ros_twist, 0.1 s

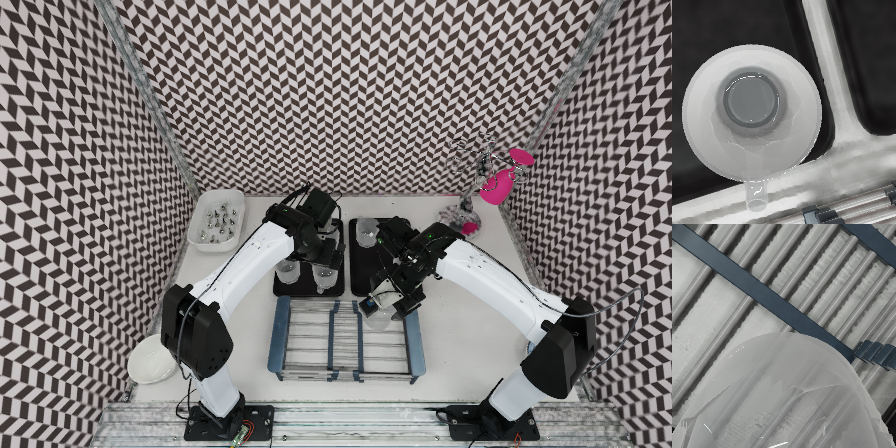R 218 -60 178, -8 30 -95, 80 59 12, 67. L 339 95 190, 27 -19 -94, -28 -95 11, 91. Camera -112 52 887, 63 0 -78, 0 -100 0

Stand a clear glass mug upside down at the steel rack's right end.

right_twist: {linear: {x: -0.004, y: 0.014, z: -0.021}, angular: {x: -0.14, y: 0.06, z: 0.06}}
right_gripper: {position: 0.026}
left_twist: {linear: {x: -0.019, y: -0.005, z: -0.009}, angular: {x: 0.09, y: -0.06, z: -0.09}}
left_gripper: {position: 0.091}
